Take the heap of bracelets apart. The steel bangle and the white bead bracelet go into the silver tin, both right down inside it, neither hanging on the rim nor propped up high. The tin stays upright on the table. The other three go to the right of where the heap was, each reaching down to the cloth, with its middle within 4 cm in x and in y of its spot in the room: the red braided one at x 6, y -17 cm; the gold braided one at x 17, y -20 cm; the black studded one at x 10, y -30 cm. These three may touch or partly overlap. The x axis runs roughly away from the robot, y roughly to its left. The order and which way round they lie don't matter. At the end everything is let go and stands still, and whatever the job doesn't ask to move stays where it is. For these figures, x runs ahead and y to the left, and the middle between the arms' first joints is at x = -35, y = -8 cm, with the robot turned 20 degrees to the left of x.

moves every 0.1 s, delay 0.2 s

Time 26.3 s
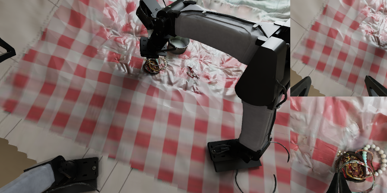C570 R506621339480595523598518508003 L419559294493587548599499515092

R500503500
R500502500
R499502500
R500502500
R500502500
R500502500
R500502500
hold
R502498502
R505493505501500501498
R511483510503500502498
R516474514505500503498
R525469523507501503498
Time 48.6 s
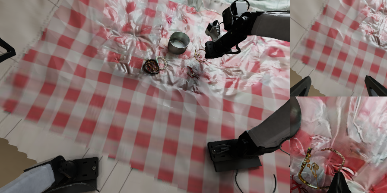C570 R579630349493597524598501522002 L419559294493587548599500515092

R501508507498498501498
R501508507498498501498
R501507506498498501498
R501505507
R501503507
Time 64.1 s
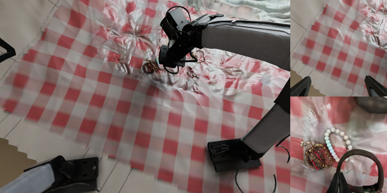C570 R527625332484596522597519488003 L419559294493587548599500515092

R529492506504503502497
R532493505504504501497
R543495502503506501497
R532493504503504501497
R531493505503504501497
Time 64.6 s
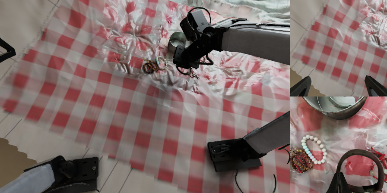C570 R542624332485595526596520479003 L419559294493587548599500515092

R532494504503503501497
R541496501502505501497
R532495502502504501497
R530494502502503501497
R531496502502503501497
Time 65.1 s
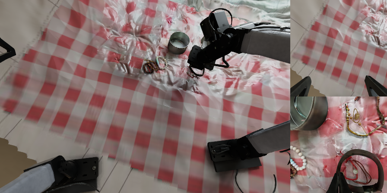C570 R557624332489595528593520468003 L419559294493587548599500515092

R539498500502504501497
R531497501502503501497
R529497501501502501497
R529498501501501501497
R533500500500501501497
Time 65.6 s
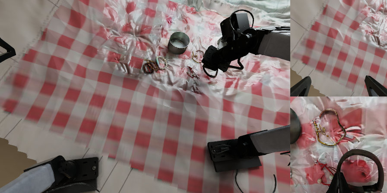C570 R571624332493595530589519459003 L419559294493587548599500515092

R529500500
R518504500499498502497
R510509499497496502497
R508513499496496503497
R506514499495496503497
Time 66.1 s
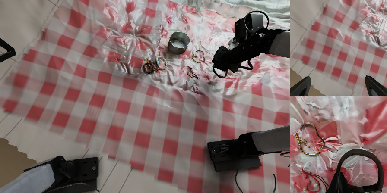C570 R583625332497595530587517454003 L419559294493587548599500515092

R502518498494496503497
R498517499494496503497
R497516500495497503497
R497513501496497503497
R497512502496497504497
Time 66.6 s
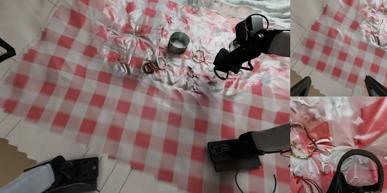C570 R586629332498597526588514454003 L419559294493587548599500515092

R497511502496497504497
R497510502497497504497
R497508504497498504497
R497505505498498504497
R497505504498498503497
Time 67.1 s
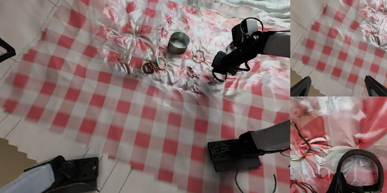C570 R585632331498598522588513454003 L419559294493587548599500515092

R497502505499498504498
R497501505500498504498
R497501505500498504498
R497501505500498504498
R497501505499498503498
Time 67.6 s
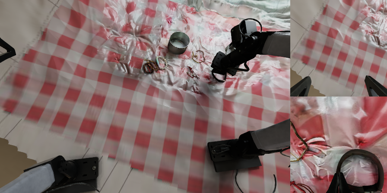C570 R585633331497598521588512454003 L419559294493587548599500515092

R498501504
R498500501
hold
R500500497
R501500497
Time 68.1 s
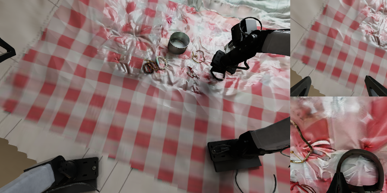C570 R585633333494598521588515456003 L419559294493587548599500515092

R501501497
R501500498
R501500498
R500500499500500500516
R500500499500500500516
R500500499500500500512
hold
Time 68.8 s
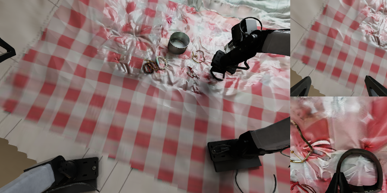C570 R585633333494598521588515456011 L419559294493587548599500515092

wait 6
R500494499502500500500
R500488499504500500500
R500475499508498500500
R500463499512497500500
R486463501512491499500
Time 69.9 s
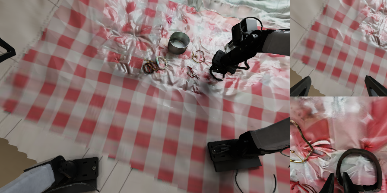C570 R585632333494597522588516456017 L419559294493587548599500515092

R473470503510486498500
R473485501505487498500
R466491504503484497500
R464490508504483496500
R466489511504485496500
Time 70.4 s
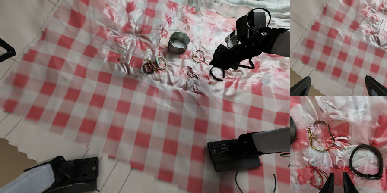C570 R579623333491594532593519469017 L419559294493587548599500515092

R462492513504483496500
R462498512502483495500
R466500510501485495500
R463500510501484494500
R463500511502483494500
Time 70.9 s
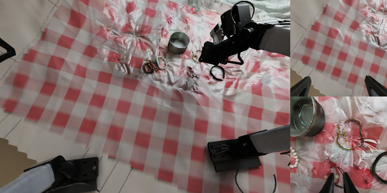C570 R564620337486593534598519490017 L419559294493587548599500515092

R468500511502485494500
R466502510502484493500
R464502510501484492500
R468502510502486493500
R466504510501485492500
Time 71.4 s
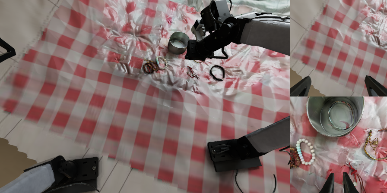C570 R550620340482593531598515511017 L419559294493587548599500515092

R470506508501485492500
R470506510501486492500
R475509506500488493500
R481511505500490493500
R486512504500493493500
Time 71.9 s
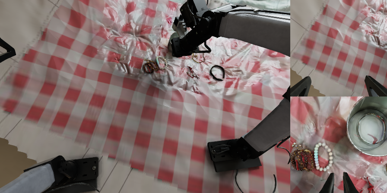C570 R536620344480594528595511531017 L419559294493587548599500515092

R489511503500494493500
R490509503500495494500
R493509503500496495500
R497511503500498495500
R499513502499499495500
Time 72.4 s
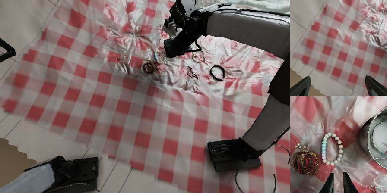C570 R531623345481595525592508539017 L419559294493587548599500515092

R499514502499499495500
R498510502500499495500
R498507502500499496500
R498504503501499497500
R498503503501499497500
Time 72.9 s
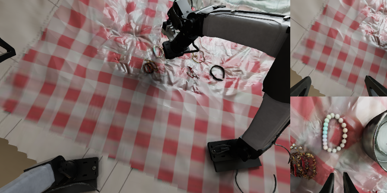C570 R530626345482596523592507540017 L419559294493587548599500515092

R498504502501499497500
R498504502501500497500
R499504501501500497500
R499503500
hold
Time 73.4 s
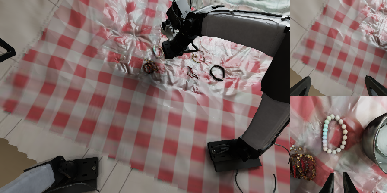C570 R530627346483596523591506540017 L419559294493587548599500515092

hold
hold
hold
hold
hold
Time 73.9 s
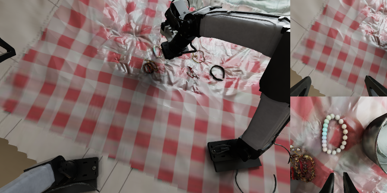C570 R530627346485596524591504541017 L419559294493587548599500515092

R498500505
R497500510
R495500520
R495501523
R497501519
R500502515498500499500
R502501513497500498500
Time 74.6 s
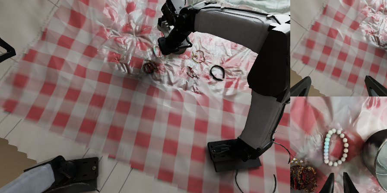C570 R526627352484595526591504541017 L419559294493587548599500515092

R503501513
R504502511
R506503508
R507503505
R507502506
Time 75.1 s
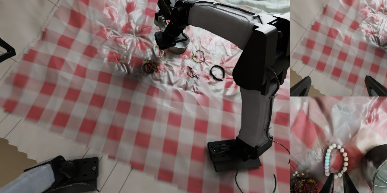C570 R524627358485596525591504540017 L419559294493587548599500515092

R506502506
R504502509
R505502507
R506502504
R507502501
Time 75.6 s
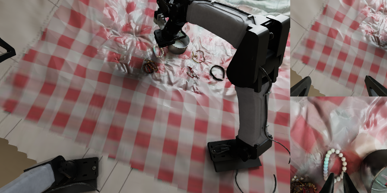C570 R523627361485596525591504540017 L419559294493587548599500515092

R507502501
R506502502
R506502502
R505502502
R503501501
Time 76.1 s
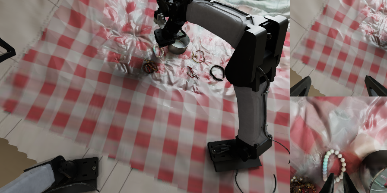C570 R524627361486596524591503540017 L419559294493587548599500515092

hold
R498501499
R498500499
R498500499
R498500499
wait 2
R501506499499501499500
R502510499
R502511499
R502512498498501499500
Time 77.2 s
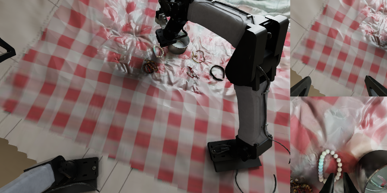C570 R525628362487596523592503540017 L419559294493587548599500515092

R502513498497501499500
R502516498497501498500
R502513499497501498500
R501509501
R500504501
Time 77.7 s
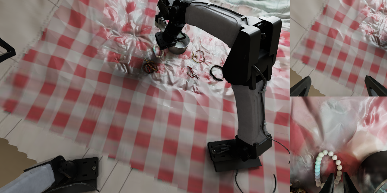C570 R526632361488597520592503540017 L419559294493587548599500515092

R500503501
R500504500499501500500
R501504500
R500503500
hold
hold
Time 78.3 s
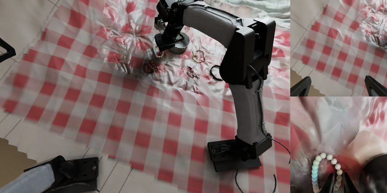C570 R526635362489597519592502540017 L419559294493587548599500515092

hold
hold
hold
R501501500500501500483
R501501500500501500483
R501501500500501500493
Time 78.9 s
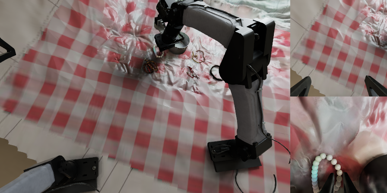C570 R526635362489597519592502540012 L419559294493587548599500515092

R501500500500501500494
R500501500500500500494
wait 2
R500499500
R500497500
R500493500501500501494
R500489500502500501494
R500480500504500502494
R501471500505500503494
R501466499506500503494
R500461500507500504494
R499462503508500504494
R498466504507500504494
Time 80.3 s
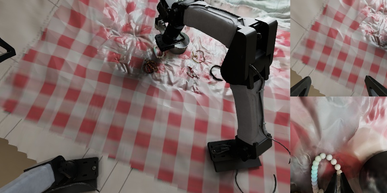C570 R526634360489598519592503540007 L419559294493587548599500515092

R498472504506500504494
R498477504505500503494
R498477504505500503494
R498477504506500503494
R498478504505500503494
R498482504505500503494
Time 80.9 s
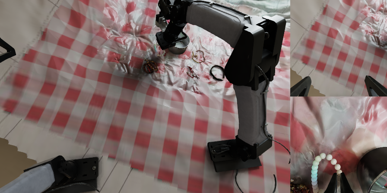C570 R526630360488597521592503540007 L419559294493587548599500515092

R498490505503500502494
R499499503
R500505501
R500505501
R500505501
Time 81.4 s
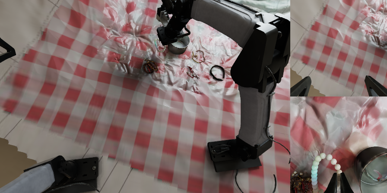C570 R526624361485596526592503540007 L419559294493587548599500515092

R500505500
R500505500
R500504500
R500504500
R500504500
R500504500
R502498501501500499494
R504492501502500499494
R511478504505500497494
R517464505507501495494
R530461510508501492494
R540458512508501489494
R544458513508501488494
R535464509506500490494
R530473504504499490494
R525479502502498490494
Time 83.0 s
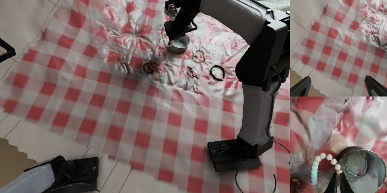C570 R536619367494595531593494536007 L419559294493587548599500515092

R524482501502498490494
R524483502502499491494
R522487501501499491494
R518488499500499492494
R515490499500498493494
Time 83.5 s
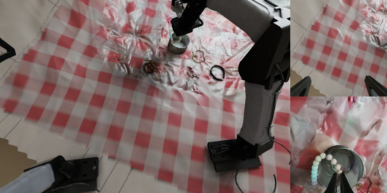C570 R544616369501594533593487535007 L419559294493587548599500515092

R514493499499498494494
R515496498499498494494
R515497499499499494494
R513498498499499494494
R510498497498499495494
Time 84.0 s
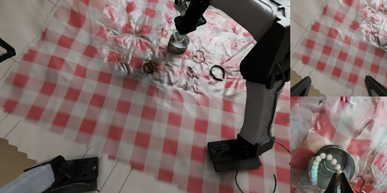C570 R547615370504594533592484535007 L419559294493587548599500515092

R508498496498498495494
R507498496498498496494
R507498496498499496494
R506498496498499496494
R506498496498499496494
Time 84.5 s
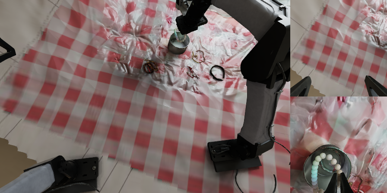C570 R549615371504594534592483535007 L419559294493587548599500515092

R505499497499499496494
R504501497499499497494
R502501498
R501502498
hold
